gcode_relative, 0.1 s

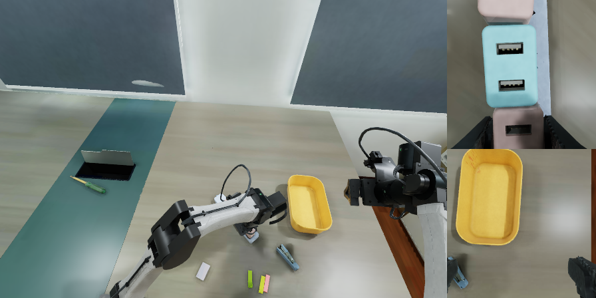R 277 -353 314, 50 -2 -87, 2 -100 3, 81. L 284 -31 61, 30 15 -94, 62 -78 7, 27. Camera -80 39 838, 69 2 -73, 7 -100 3

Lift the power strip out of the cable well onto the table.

T2 G91 G1 X-0.1 Y-0.3 Z-2.6 A0.2 B0.1 C0.1 S0.0
